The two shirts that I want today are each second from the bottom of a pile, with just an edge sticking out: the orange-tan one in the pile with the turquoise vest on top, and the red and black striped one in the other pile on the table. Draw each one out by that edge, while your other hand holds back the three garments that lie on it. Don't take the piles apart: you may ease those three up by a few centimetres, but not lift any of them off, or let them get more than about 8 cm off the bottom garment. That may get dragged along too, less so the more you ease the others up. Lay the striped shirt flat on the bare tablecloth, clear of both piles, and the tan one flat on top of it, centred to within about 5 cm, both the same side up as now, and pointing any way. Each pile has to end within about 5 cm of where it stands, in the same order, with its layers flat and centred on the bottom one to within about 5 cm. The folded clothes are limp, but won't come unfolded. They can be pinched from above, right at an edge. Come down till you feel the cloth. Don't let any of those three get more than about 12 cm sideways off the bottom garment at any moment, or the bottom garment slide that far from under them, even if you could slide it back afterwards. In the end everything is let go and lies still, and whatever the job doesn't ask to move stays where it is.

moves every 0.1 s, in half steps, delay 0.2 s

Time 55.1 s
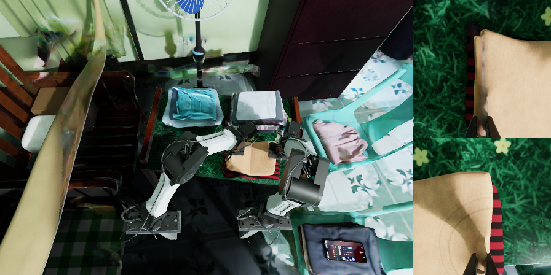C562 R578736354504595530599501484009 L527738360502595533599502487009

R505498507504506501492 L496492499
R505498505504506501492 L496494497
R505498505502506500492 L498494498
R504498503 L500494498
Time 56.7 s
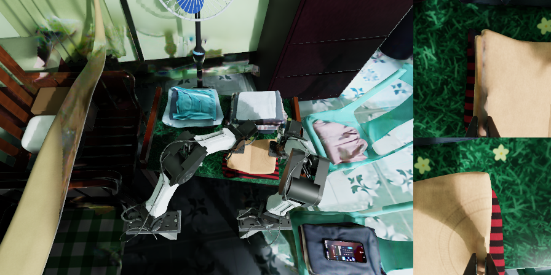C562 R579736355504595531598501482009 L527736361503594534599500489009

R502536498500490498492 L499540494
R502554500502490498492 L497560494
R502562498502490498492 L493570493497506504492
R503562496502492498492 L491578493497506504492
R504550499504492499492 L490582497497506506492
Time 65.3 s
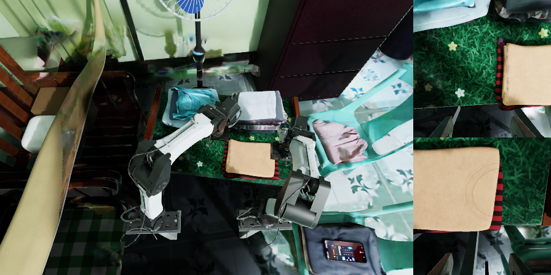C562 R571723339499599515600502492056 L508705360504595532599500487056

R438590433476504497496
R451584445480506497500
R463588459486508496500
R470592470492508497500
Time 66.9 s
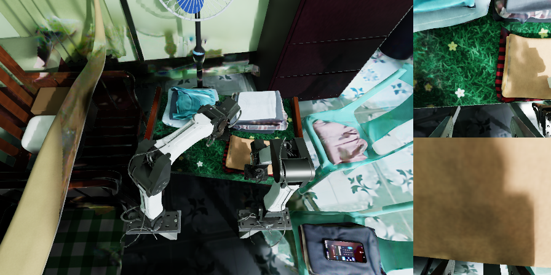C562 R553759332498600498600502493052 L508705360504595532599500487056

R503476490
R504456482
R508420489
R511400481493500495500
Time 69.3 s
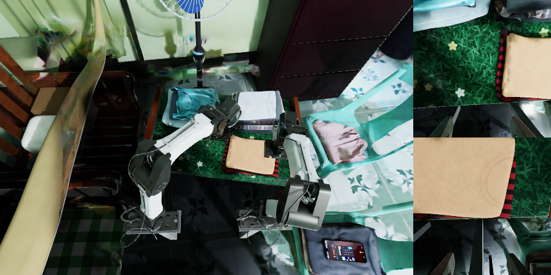C562 R567714342501599516599501489052 L508705360504595532599500487056

hold
hold
hold
hold
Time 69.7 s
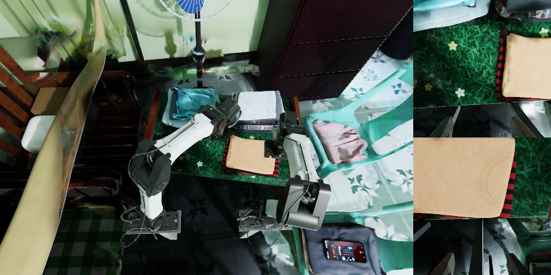C562 R567714342501599516599501489052 L508705360504595532599500487056

hold
hold
hold
hold
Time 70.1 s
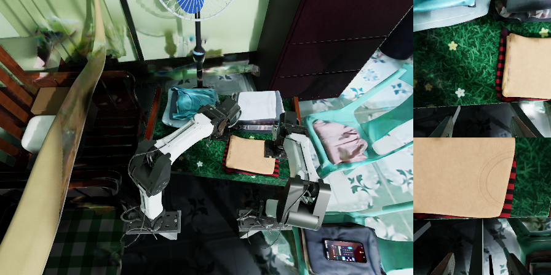C562 R567715342501599516599501489052 L508705360504595532599500487056

hold
hold
hold
hold
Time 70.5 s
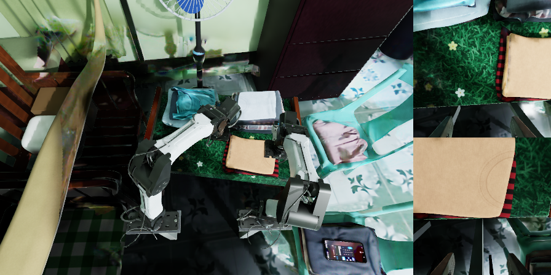C562 R567715342501599516599501489052 L508705360504595532599500487056

done
